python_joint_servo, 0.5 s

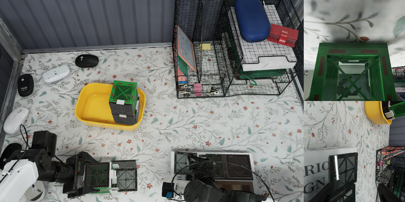R joints 67 59 25 -15 37 -42, 190 -103 93, 74 26 -62, 65 -3 76, 67. L joints 1 77 36 -50 44 -88, 184 186 62, 0 -72 -70, 100 1 0, 77. Camera -5 11 864, 49 -1 -87, -5 -100 -1
right.servo_j([1.171, 1.028, 0.430, -0.253, 0.640, -0.729])
right.gripper.move(0.067)
left.servo_j([0.022, 1.344, 0.629, -0.880, 0.769, -1.537])
left.gripper.move(0.077)

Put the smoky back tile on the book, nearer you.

right.servo_j([1.273, 1.108, 0.658, -0.555, 0.618, -0.539])
right.gripper.move(0.068)
left.servo_j([0.025, 1.351, 0.636, -0.887, 0.734, -1.523])
left.gripper.move(0.036)
